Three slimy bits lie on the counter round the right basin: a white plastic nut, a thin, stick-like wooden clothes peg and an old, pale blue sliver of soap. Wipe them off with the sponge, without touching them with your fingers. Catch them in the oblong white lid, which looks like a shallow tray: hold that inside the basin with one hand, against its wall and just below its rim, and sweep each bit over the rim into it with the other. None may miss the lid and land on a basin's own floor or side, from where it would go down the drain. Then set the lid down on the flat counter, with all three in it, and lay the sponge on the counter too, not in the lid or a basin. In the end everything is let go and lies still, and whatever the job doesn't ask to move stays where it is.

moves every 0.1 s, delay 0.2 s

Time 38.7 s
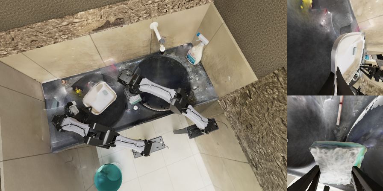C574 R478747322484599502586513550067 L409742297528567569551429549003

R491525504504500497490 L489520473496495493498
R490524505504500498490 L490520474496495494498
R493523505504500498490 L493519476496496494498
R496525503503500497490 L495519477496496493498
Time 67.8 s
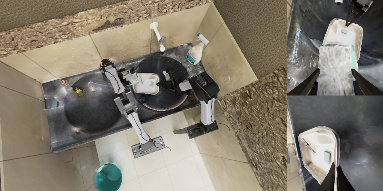C574 R525775351433569526571570497004 L474747351555581518531500405067

L500507497
L500507498
L500505499
L499504500
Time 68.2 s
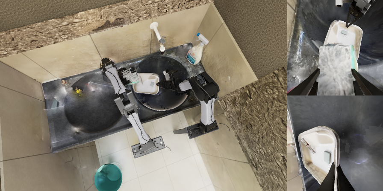C574 R525775351433569526571570497004 L474747351555582517531499405067

L499504500
L499503500
L499503500
L499503500
L500503501
R510500497500497500497 L492503501504496503490
R520499494501494500497 L485503501508493506490
R524503488499487498497 L484498489508490507490
R525506479495480498497 L479484484510489509490
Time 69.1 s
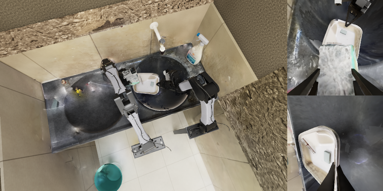C574 R525775351433569526571570499004 L475751348556582515532495406067

R519504477493478498497 L479476479510489509490
R511501477492478500497 L481478476508489508490
R506499479493480501497 L485484477506490507490
R506500479492482502497 L487489473504491506490
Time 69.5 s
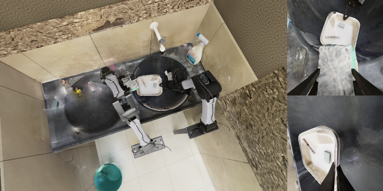C574 R531776350432572517574567510004 L473749336551583522542498409067

R507502480491484502497 L487490471503491506490
R507502482491486502497 L487489473503491506490
R507502482491486502497 L487488472504491506490
R507501482491486502497 L488488470504491506490
